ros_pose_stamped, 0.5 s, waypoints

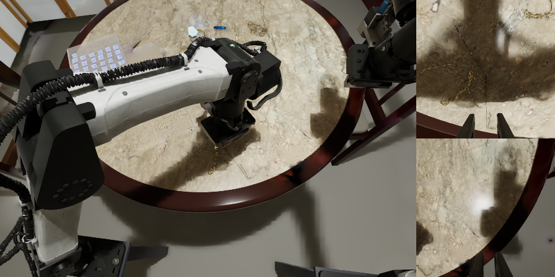R 399 -256 169, 31 5 -95, 1 -100 -4, 13. L 293 2 63, -1 1 -100, 62 -79 -1, 24. Camera 53 -7 549, 44 10 -89, 11 -99 -6
right_pose: {position: {x: 0.3994, y: -0.2556, z: 0.1692}, orientation: {x: -0.987, y: -0.003, z: -0.159, w: 0.023}}
right_gripper: {position: 0.0131}
left_pose: {position: {x: 0.2930, y: 0.0019, z: 0.0627}, orientation: {x: -0.945, y: -0.326, z: 0.001, w: 0.006}}
left_gripper: {position: 0.0237}

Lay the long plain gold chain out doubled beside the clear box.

right_pose: {position: {x: 0.3995, y: -0.2561, z: 0.1692}, orientation: {x: -0.987, y: -0.003, z: -0.159, w: 0.022}}
right_gripper: {position: 0.0125}
left_pose: {position: {x: 0.2937, y: 0.0024, z: 0.0205}, orientation: {x: -0.945, y: -0.326, z: 0.000, w: 0.005}}
left_gripper: {position: 0.0226}
